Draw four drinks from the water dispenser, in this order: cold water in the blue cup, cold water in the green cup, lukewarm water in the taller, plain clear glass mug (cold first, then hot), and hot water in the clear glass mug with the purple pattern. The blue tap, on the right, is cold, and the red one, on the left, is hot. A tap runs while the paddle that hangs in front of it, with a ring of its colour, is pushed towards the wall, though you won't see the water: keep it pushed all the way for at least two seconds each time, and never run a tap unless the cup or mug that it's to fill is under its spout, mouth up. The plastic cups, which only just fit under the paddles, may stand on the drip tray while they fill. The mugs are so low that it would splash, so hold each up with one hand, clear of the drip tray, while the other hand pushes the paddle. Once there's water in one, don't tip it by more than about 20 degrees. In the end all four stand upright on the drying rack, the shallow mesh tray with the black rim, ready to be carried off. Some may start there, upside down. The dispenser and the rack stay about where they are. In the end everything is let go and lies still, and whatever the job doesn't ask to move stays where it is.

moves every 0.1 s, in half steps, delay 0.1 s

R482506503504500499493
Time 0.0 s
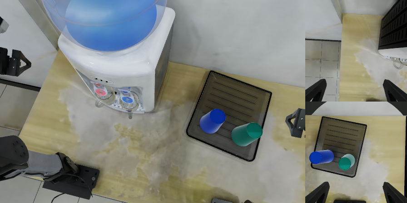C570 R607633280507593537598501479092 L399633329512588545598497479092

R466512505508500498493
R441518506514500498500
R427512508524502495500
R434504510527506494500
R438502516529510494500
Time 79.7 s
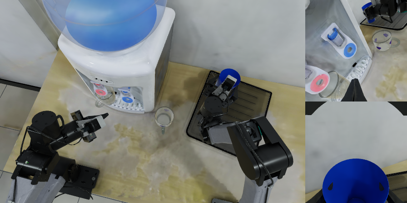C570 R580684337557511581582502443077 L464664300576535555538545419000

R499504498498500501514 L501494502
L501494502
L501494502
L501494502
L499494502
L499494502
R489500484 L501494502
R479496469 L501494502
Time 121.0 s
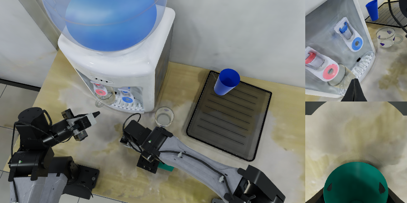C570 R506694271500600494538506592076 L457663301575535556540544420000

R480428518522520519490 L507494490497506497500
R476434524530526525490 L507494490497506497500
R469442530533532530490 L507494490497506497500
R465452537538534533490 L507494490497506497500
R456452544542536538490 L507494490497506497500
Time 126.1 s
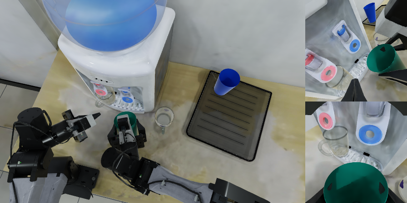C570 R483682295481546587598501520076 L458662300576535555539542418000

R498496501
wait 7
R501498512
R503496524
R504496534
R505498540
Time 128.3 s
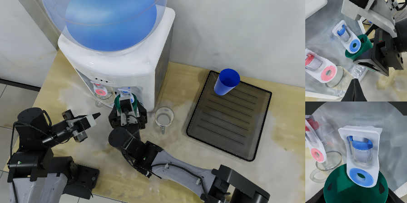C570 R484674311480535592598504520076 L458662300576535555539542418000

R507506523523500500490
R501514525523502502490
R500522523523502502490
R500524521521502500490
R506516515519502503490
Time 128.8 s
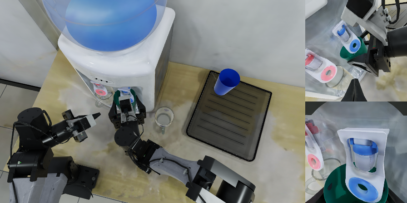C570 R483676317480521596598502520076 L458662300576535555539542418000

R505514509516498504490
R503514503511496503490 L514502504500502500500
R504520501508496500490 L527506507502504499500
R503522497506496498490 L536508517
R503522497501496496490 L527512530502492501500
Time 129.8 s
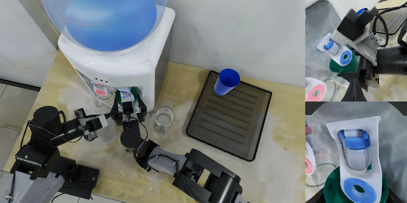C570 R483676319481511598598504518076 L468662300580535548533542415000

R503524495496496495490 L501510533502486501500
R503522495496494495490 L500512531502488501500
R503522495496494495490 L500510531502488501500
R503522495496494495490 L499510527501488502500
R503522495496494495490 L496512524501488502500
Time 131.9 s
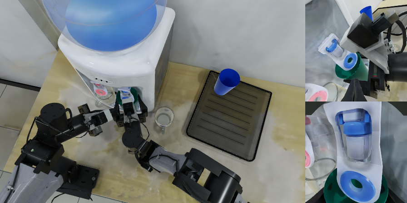C570 R484679319479513597598501521076 L470662304579535551535543417000

L495506512501494502500
L495506512501494502500
L495506512501494502500
L495506512502494501500
L495506512502494501500
L496506509
L496506507
L496506507
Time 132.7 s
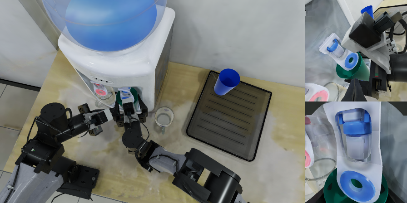C570 R484679319479513597598501521076 L469662304578535552536543417000

L496506507
L496506507
L496506507
L496506507
L496506507
L497506505
L499504504
L499500502
hold
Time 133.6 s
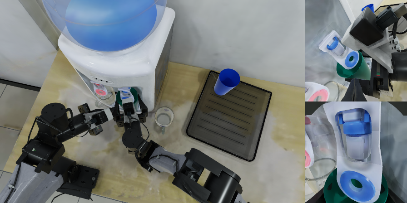C570 R484679319479513597598501521076 L469663305577535553536544418000

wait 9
L510498507
L519498517
L530498525501500498500
L532494531505498496500
L533484534511498495500
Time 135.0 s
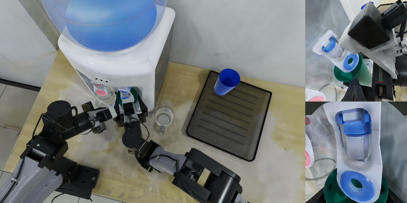C570 R484679319479513597598501521076 L473665308577537552536542416000

L533482536513498494500
L529482535513498494500
L524482533511498495500
L519482530509500495500
L516484527508502498500
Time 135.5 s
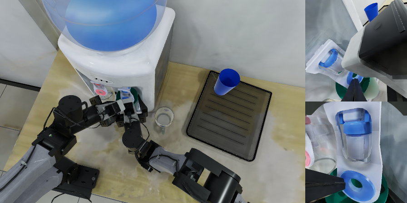C570 R484679319479512597598501521076 L477666314577534554537545419000

L513484517506502498500
L511482516
L511482518
L512482521504504501500
L512478521506504500500
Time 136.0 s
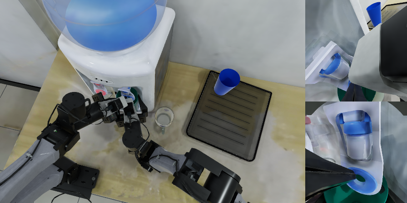C570 R484679319479512597598501521076 L479666317577534554538545419000

L512478521508506500500
L510480520508504500500
L509474518510504499500
L507474519510502499500
L507472519510500499500
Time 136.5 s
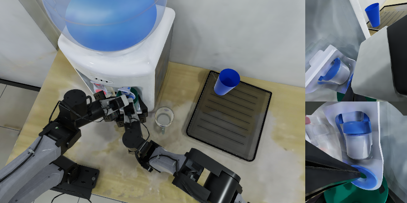C570 R484679319479512597598501521076 L480666317578534552535544417000

L507474519510500499500
L507474519510500499500
L505474519510500499500
L505474519510500499500
L507474519510500499500
L507472519510500499500
L507474519510500499500
L505474519510500499500
L505474519510500499500
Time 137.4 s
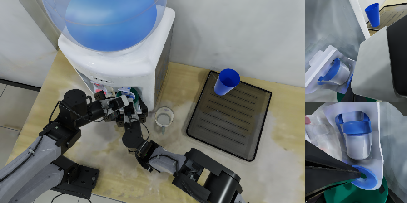C570 R484679319479512597598501521076 L480666317578534552535544417000

L507474519510500499500
L507474519510500499500
L507474519510500499500
L505474519510500499500
L505474519510500499500
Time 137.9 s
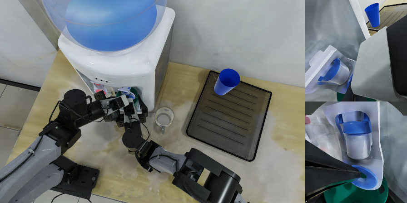C570 R484679319479512597598501521076 L480666317578534552535544417000

L507474519510500499500
L507474519510500499500
L505474519510500499500
L505474519510500499500
L507474519510500499500
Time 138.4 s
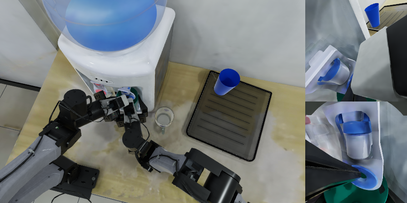C570 R484679319479512597598501521076 L480666317578534552535544417000

L507474519510500499500
L507474519510500499500
L505474519510500499500
L505474519510500499500
L505474519510500499500
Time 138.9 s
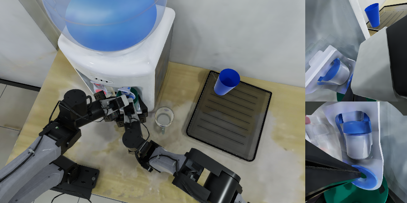C570 R484679319479512597598501521076 L480666317578534552535544417000

L505474519510500499500
L505474519510500499500
L505474519510500499500
L499474502508500500500
L491474484505500503500
L475480461501500504500
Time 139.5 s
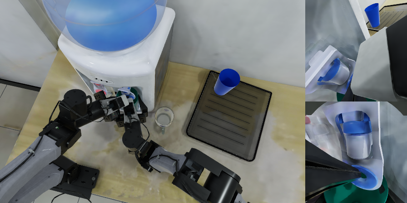C570 R484679319479513597598501521076 L480666317578534552535544417000

L456484442497500505500
L440498436494500508500
L431524432487500512500
L441544431481506514500
L455548430479512512500
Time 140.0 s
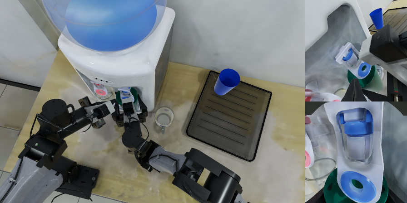C570 R484679319479513597598501521076 L468658309575531559541549423000

R502498487496500501490 L472544437480516510500
R502498477492500500490 L485538446481516507500
R501498466482502497490 L498524455487516504500
R502498456476502494490 L507512465492516500500
R500502448471500494490 L509506473496514499500
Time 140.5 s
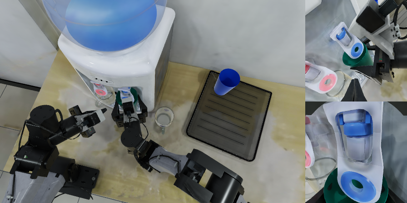C570 R483679318479516596598502521076 L462663303574537556539545420000

R502502449471502494490 L508504477496512499500
R508512454478504496490 L507502479498510501500
R511522457486506496490 L505502482498510501500
R510528454493506498490 L505502482498510501500
R509524452500506500490 L505502482498510501500
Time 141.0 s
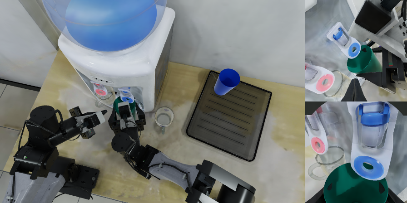C570 R482683308478532592597499523076 L463663303575537555538545419000

R508500446510508507490 L505502482496510499500
R506484440518510512490 L506502484496508499500
R521476434520512511490 L506502484498508499500
R537468431517514510490 L508502483498508499500
R562458439515518508490 L508502483498510499500
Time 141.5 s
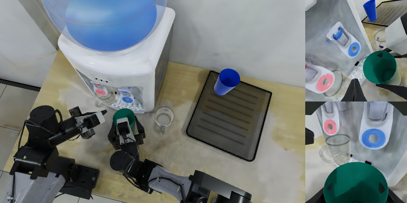C570 R482685296479527594598500522076 L463663303575537555537545419000

R577448443510522506490 L506502484498508499500
R585438447510524506490 L506502484496508499500
R563440466509522510490 L508502483496508499500
R565434467510524514490 L506502484498508499500
R573436465510526512490 L506502484496508499500
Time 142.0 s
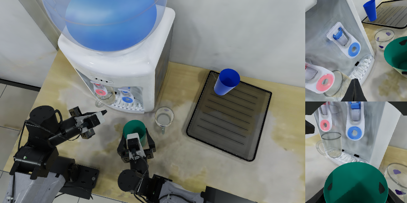C570 R492681287485526596599496516076 L463663302575537555537545419000

R587436455509526510490 L506502484496508499500
R571440463508524512490 L508502483498510499500
R579446469508526512490 L506502484498508499500
R590452474509528510490 L508502483496508499500
R606454470508530506490 L506502484496508499500
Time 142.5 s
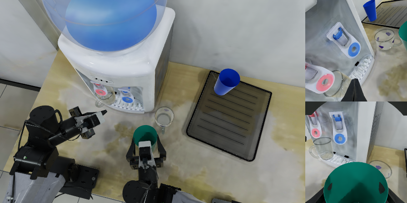C570 R503675280494524597600497507076 L463663302575537555537545419000

R585456476510524507490 L506502484496508499500
R587458486510526507490 L506502484498508499500
R598468493509526504490 L506502484498508499500
R612466497509530504490 L506502484496508499500
R593464499512526505490 L506502484496508499500
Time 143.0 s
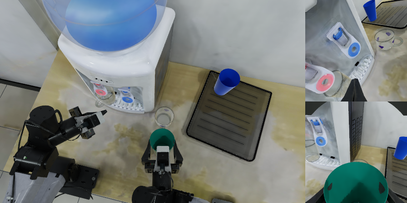C570 R518671276504524597600497497076 L463663302575537555537545419000

R596468510512528505490 L506502484496508499500
R601474517513528502490 L506502484496508499500
R613472524513530502490 L506502484496508499500
R586468519514524506490 L506500486498508501500
R577462524515522508490 L506498490500506500500
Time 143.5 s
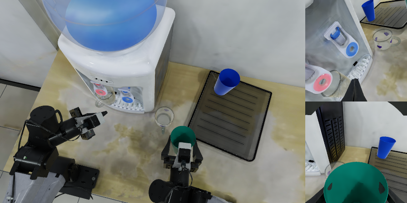C570 R533671279515523596599494486076 L463664301576538553536543417000

R579462528515522510490 L503494495
R593464534513524509490 L503492495
R568464527513518511490 L501492498
R560466529514514513490 L501492498
R561470533512512511490 L501492498
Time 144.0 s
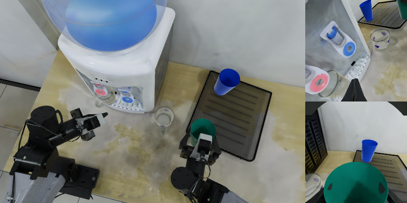C570 R548669284528520594596493473076 L463664301576539552535542416000

R578472540512516511490 L501492498
R559468531514512513490 L502492499
R552470531515508510490 L502492499
R558472536515508510490 L502492499
R573474544515512508490 L502492499
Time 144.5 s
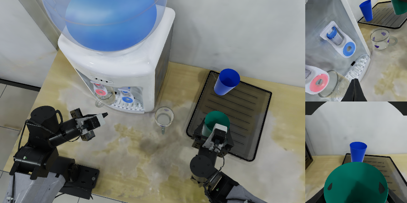C570 R561669291537519591593494463076 L463664301577539551535542416000

R554476535513510509490 L502492499
R548478536512506507490 L502492499
R551478540514506506490 L502492499
R566478548514510506490 L500492500
R548474538516506506490 L500492500
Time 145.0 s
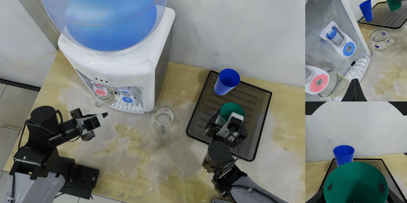C570 R577671299548520585588493452076 L463664301577539551535542416000

R543466542519506507490 L500492500
R548460551523506506490 L500492500
R563458559523510506490 L500492500
R547454549523508506490 L500492500
R543450550524506504490 L500494500
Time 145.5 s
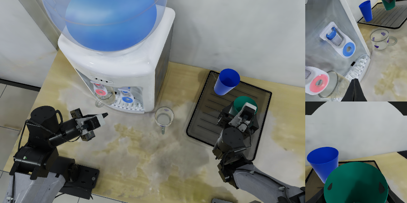C570 R589674307555522581583493445076 L463664300577538551534543416000

R548452553526506503490 L500494500
R562458557523510502490 L500494500
R566458558523512502490 L500494500
R565454561525510501490 L500494500
R544450546525506499490 L500494500
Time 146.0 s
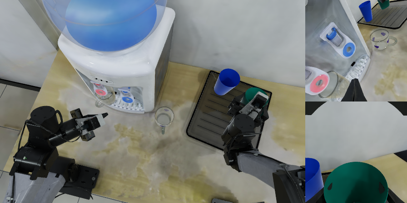C570 R600675316561521576579494439076 L463664300577538551534543416000

R541460540524506497490 L500494500
R538468537522506498490 L500494500
R533486534522506498490 L500496500
R526492524522504498490
R513484515524502497490
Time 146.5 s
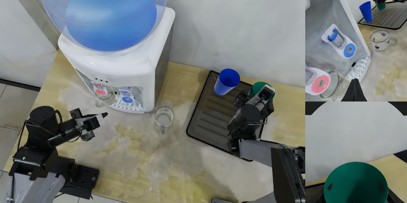C570 R607682321564522573576493435076 L463663300577538552534543417000

R507476510527500499490
R504484507522500498490
R504486505518500497490
R503492503514500498490
R503498503510500497490
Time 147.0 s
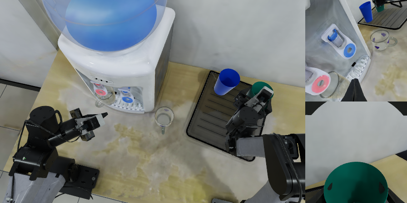C570 R608682323565515575576499435076 L463663300577538552534543417000

R502504501506500498490
R504504501
R504510501
R502516501
R502518501
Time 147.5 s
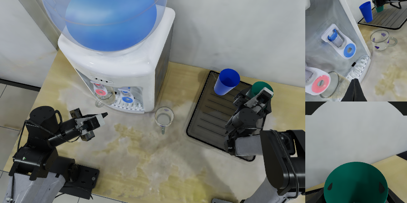C570 R608682323565513575576501435076 L463663300577538552534543417000

R504518499
R503518497
R503518497
R503518497
R503518497
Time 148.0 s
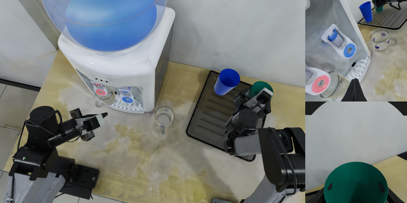C570 R608682324565511575576502435076 L463663300577538551534543417000

R503516497494500500490
R501516498494500500490
R501516498494500500490
R501516498494500500490
R501516498494500500517 L490486503499498502500
R501516498493500498517 L482474503499494504500
